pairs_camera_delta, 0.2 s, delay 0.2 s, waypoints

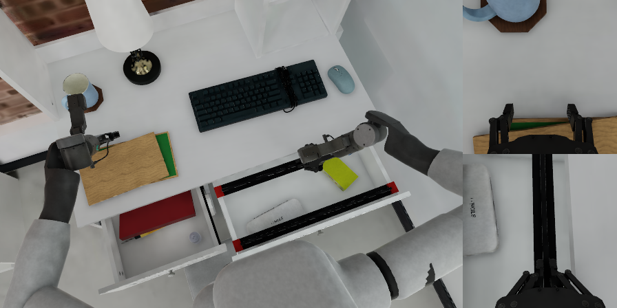R 217 29 1077, -57 31 76, -33 -93 14, 8. L -401 -52 1058, -12 -18 98, 97 -23 7, 72. Camera 1028, 0 -31 -95

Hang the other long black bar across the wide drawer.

R: position x=+1 y=+3 z=+1 rotation rx=-0.2 ry=+0.1 rz=-0.2 grip=-8 | L: position x=+0 y=+0 z=+0 grip=+1
